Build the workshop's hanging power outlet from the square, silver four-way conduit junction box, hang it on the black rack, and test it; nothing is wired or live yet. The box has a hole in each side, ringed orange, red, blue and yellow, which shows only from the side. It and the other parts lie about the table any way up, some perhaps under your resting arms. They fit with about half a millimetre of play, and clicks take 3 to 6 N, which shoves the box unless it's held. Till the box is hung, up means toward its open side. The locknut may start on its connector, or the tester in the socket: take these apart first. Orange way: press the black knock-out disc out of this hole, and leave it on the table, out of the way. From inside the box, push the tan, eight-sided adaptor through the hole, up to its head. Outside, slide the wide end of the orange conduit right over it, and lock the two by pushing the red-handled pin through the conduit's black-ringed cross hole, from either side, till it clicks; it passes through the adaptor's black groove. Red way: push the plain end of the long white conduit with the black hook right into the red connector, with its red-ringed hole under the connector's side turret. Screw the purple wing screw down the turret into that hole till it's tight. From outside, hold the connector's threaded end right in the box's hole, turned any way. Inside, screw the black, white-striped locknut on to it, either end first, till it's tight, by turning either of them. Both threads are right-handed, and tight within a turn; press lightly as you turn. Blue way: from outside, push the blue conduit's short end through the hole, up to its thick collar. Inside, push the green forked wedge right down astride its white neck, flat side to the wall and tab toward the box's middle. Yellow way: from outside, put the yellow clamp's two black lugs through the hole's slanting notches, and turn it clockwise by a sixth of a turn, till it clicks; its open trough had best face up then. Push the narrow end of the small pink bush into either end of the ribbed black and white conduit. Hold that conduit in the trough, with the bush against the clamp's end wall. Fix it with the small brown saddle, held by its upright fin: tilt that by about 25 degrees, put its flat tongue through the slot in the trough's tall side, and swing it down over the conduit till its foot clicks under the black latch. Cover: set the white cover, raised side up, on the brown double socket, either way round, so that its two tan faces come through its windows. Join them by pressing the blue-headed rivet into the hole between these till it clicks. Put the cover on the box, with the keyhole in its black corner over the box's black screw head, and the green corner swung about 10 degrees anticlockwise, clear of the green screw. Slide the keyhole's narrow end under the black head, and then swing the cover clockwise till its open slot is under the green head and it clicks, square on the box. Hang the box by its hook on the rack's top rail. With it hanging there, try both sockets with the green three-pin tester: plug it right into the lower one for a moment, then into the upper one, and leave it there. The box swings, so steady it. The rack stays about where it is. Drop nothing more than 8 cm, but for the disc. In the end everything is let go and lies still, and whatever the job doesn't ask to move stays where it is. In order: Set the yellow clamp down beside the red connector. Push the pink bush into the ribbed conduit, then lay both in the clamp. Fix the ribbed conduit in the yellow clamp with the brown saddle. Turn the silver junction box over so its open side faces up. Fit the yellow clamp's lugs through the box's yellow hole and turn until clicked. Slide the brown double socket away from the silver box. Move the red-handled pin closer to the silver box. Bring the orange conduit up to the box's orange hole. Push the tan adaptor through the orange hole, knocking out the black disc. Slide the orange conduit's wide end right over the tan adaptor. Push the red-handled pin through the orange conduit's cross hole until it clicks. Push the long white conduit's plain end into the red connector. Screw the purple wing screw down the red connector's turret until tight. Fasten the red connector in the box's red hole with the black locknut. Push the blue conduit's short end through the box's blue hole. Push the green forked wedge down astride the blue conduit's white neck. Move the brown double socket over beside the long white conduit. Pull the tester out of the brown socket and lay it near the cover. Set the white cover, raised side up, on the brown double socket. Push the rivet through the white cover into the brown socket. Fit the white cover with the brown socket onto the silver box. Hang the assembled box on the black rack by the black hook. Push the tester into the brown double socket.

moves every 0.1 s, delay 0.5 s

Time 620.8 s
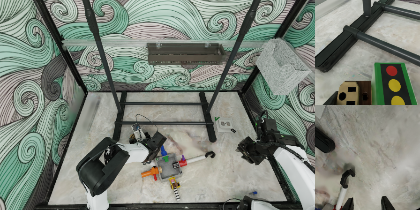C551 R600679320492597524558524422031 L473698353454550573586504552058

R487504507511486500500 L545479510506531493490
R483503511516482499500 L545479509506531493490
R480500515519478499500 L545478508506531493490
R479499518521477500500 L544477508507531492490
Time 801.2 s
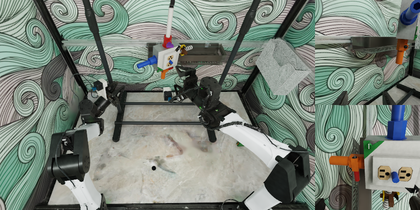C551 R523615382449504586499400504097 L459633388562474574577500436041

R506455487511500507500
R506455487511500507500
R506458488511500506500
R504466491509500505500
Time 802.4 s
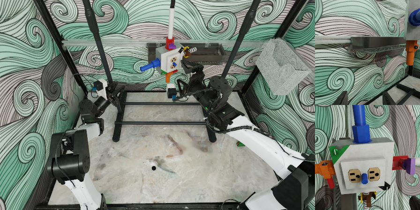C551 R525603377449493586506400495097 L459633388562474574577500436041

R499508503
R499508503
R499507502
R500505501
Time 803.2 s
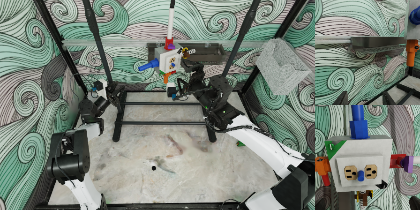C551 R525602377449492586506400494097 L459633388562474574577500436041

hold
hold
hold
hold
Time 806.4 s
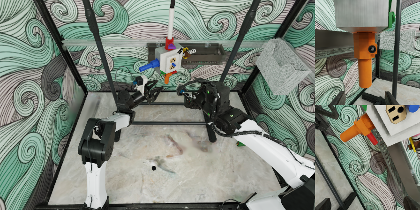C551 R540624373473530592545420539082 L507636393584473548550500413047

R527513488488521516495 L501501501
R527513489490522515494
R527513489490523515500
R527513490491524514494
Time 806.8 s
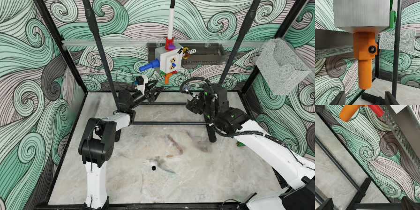C551 R545632371483542589561433543078 L507636393584473548549500413047

R527514491491524514500
R527515492492525513494
R526516493493525512500
R526518492493526511495
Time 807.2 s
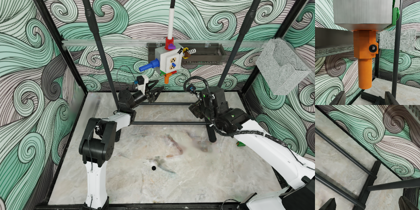C551 R551639368494553585576447538071 L508636393584474548549499413047

R526519492494527511500
R526519492495527510495
R527518492495528509500
R527518492496528508500
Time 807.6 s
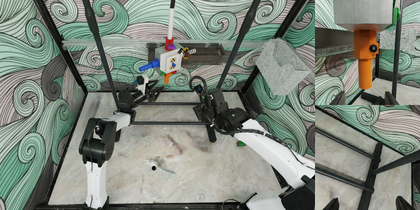C551 R558645365506561579588460525064 L508636393584474548550499413047

R528519491497528507500
R528518491498528506494
R528519490499529505494
R529522489499529504494
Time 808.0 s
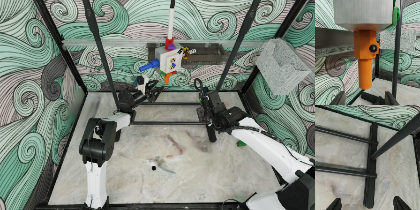C551 R564652363518568571595469506058 L508636393584474548550499413047

R529523488499529503500
R531523487500529501493
R532525486500530500494
R532527485500530499500
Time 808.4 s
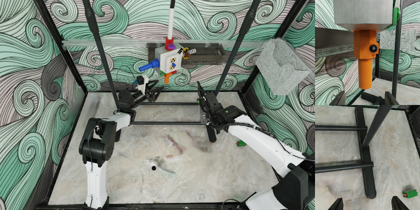C551 R570658361528573563596475486055 L508636393584474548550499413047

R532527485501529498500
R533526484502529497500
R533525484503529496500
R533524484504528494500
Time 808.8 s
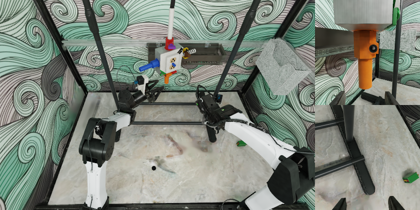C551 R576665359539575553590480462047 L508636393584474548550499413047

R533524483504528493500
R534524483505527492500
R534524483506527491500
R535524482507526490500
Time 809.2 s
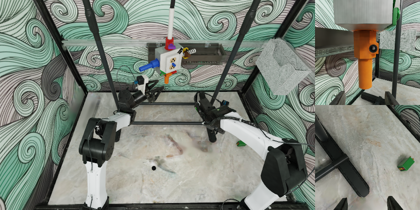C551 R584674356552575540575482436045 L508636393584474548550499413047

R534523482508525489500
R535523482509525488500
R533520485510523487500
R526513488508517489500
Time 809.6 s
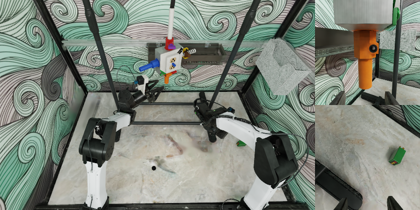C551 R591683353563572528555484418045 L508636393584474548550499413047

R523510489507514489500
R521507489506511490500
R521508489505510490500
R519507489503509491500
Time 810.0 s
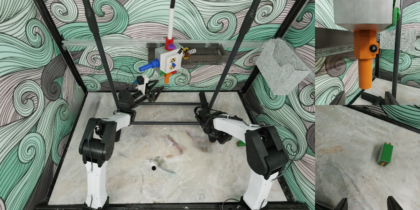C551 R600692350573566516532488406045 L508636393584474548550499413047

R516504491502507491500
R514503491501505492500
R514502491500505492500
R515502490499505492500
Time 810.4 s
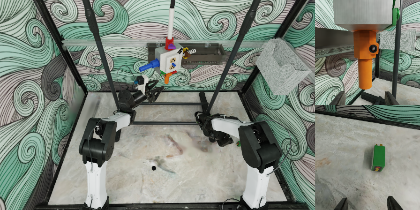C551 R605697348579560511517495402045 L508636393584474548550499413047

R515503490499505492500
R514502490498504493500
R512499491498502493500
R510497492497501494500
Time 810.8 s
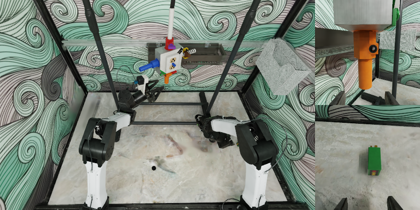C551 R607700348582557508510500400045 L508636393584474548550500413047

R509497492496501494500
R508497492495500495500
R508497492495500495500
R508496492495500495500
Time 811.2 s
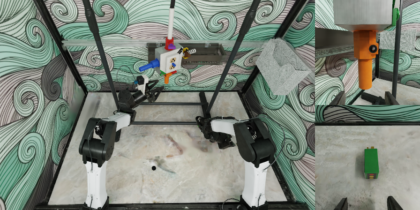C551 R609702347583555506505503400045 L508636393584474548550500413047

R507497492495500495500
R505498493495500497500
R503499495496500498500
R501499497
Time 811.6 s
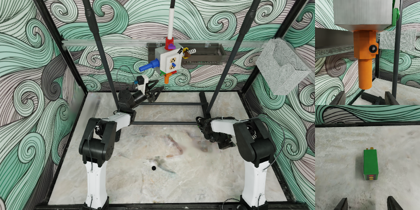C551 R610702347584554506505505400045 L508636393584474548550500413047

hold
hold
hold
hold
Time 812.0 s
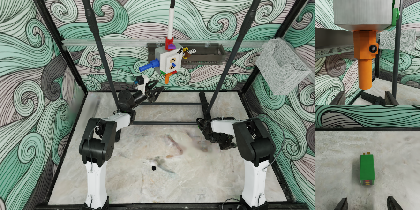C551 R611702345586551505505501400045 L508636393584474548550500413047

R507506503501499500500 L506497504
R513510504 L511494506
R513510504 L511493507500501500500
R512510507 L513493509
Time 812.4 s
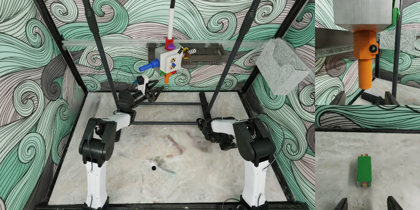C551 R612701345586550504505499400045 L508636393584474548550499413047

R509509510502497500500 L512497511
R509509509502497500500 L511502512
R508508508502497500500 L511504511497500502500
R508506508502497500500 L509504511498499502500
R507505508 L509503511
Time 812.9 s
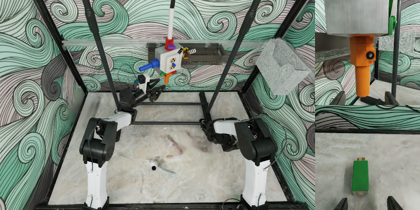C551 R616704344587550502503499400045 L510634393584472547549501413047

R506505509 L509503510
R506504509 L509503510
R504503508 L507504509
R502502506 L505503508
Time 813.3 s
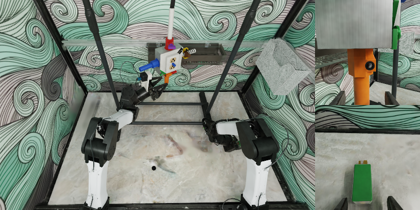C551 R619707345587550503505499400045 L512632395584473546548500412047

R500501505 L504504507
R500500504 L503504507
R500500504 L503504506
R500500504 L504504506
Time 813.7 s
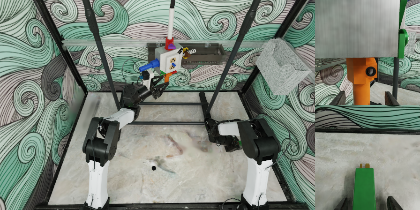C551 R621708346586550505506499400045 L514631396584473546548501412047

R500500504 L503504505
R500500502501500500460 L502503503499500500460
R500500501500500500460 L501502501499500500460
R500499501500500500478 L500499501500500500474
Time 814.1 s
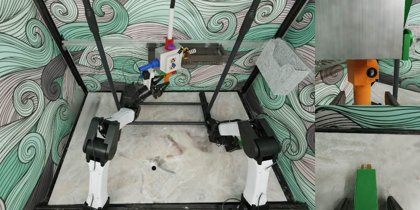C551 R621708346586550505506500400045 L514631397584473547548500412047

R500500500500500500479 L500499500500500500480
R500500500500500500479 L500499500500500500480
R500500500500500500479 L500499500500500500480
hold
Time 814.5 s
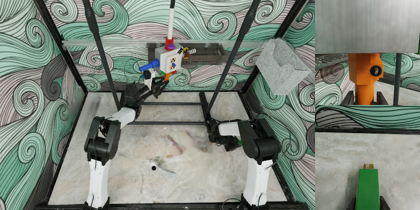C551 R621709347586550506507501400022 L515632398584474547549500413024

hold
hold
hold
hold
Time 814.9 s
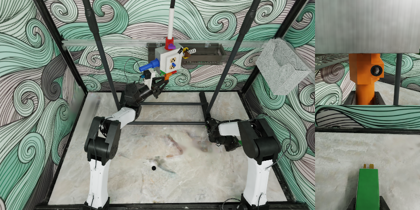C551 R621709347586550506507501400022 L515632398584475547549500413021

hold
R500487500
R500475500
R495466502502498503490
R489458506505495506490
R480456510509491510490
R474461509509489514490
R467468508508485517490
R464471510508484519490
R462471511509482521490
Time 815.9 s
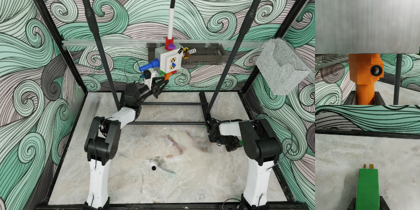C551 R621707345587550505507497400022 L515632398584475547549499413021

R461469513510482522490
R460469513510481522490
R458468514511481522490
R457468514511480522490
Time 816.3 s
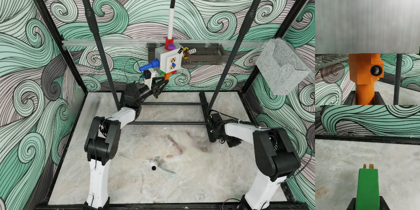C551 R615692348580557519518508402022 L515632398584475547549499413021

R456467514511479522490
R456465515512479522490
R454462516513479523490
R453458517514479523490
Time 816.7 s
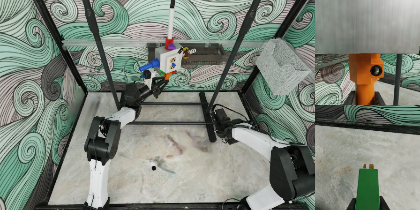C551 R606683350565567536530520407022 L515632398584475547549499413021

R452454519516479524490
R452449520517479524490
R452447520518479524490
R451445520518478524490
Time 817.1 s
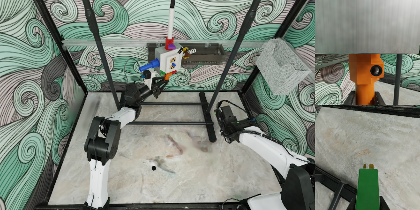C551 R597675352546574549540532414022 L515632398584475547549499413021

R451443519519478525490
R451441518519478525490
R450438517520477525490
R451435517521477525490
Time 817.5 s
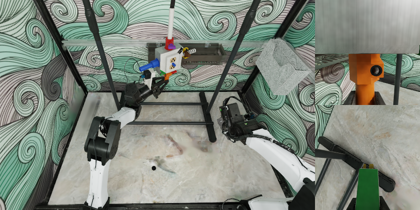C551 R588668354523577560546546424022 L515632398584475547549499413021

R452432516521477525490
R452430515522477525490
R461438511520482520490
R461438510520482519490
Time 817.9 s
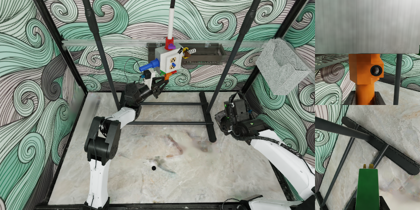C551 R577660357499574567547560435022 L515632398584475547549499413021

R460436509520481520490
R456429510522479523490
R464437509519483520490
R464438509519482520490
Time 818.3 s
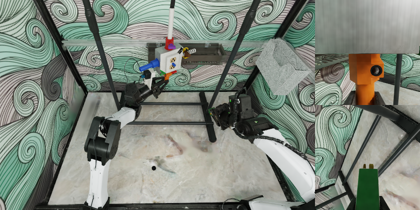C551 R567651360475565571543574448022 L515632398584475547549499413021

R462438508518481521490
R456433508520479523490
R453428505521477524490
R463435501519481520490
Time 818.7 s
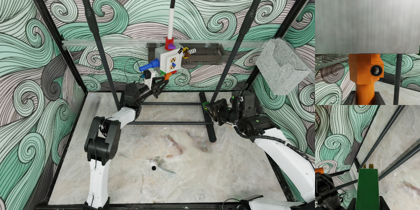C551 R559643362458555572538583460022 L515632398584475547549499413021

R463433499520481520490
R461431498520480521490
R457427499522477523490
R465436495519481518490
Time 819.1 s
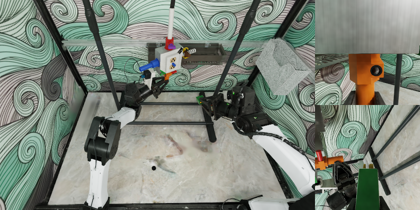C551 R551636365442542570529590469022 L515632398584475547549499413021

R466434492520480519490
R470438493519483516490
R471440496518484514490
R475448496516487512490
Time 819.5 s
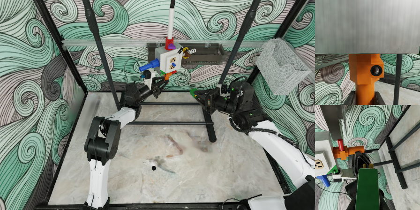C551 R543627368429528565518596479022 L515632398584475547549499413021

R481454492515489510490
R484458491514490508490
R486460492513491506490
R486462494513492505490
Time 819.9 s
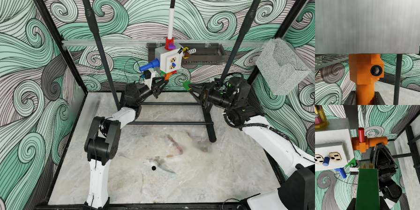C551 R536620371420513559507599486022 L515632398584475547549499413021

R486464494512492505490
R485466494512492505490
R487467492512492504490
R489466490512492504490
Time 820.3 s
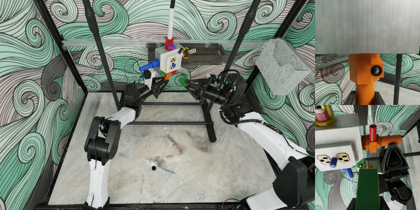C551 R532617374417508556502599489022 L515632398584475547549499413021

R490465487512493504490
R490466487512493504490
R491467487511493504490
R491467487511493504490
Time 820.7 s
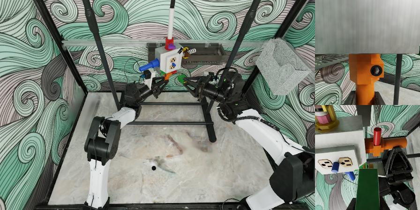C551 R531616376417507555501599490022 L515632398584475547549499413021

R492470488511494504490
R495477490509495503490
R498486493505497502490
R500491496503499501490
